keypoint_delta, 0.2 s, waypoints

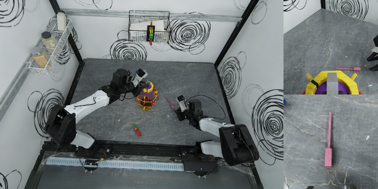R 249 880 462, -33 69 64, 89 1 46, 39. L 29 680 514, 80 39 46, 50 0 -87, 11. Camera 930, 1 84 55, 100 -1 0

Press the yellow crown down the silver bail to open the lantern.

R497500503495489509504487512 L498503501496499508506500489
